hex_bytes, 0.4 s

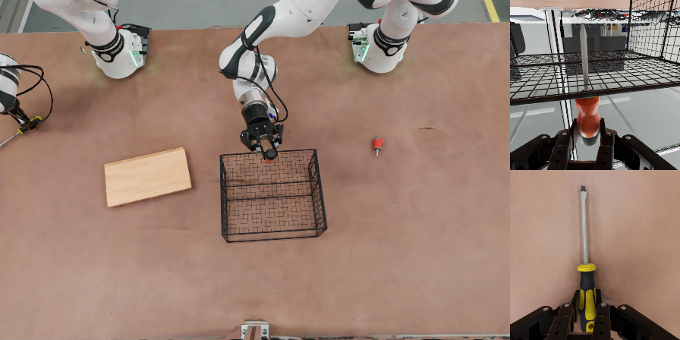R -871 1023 581, -5 100 -5, -67 0 75, 24. L 27 813 359, 26 -25 -93, 96 -2 27, 31. Camera 1040, -2 93 36, 100 2 0

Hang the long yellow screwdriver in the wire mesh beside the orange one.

800800800800800800FF886C7FF7C97F780E7FDFE6
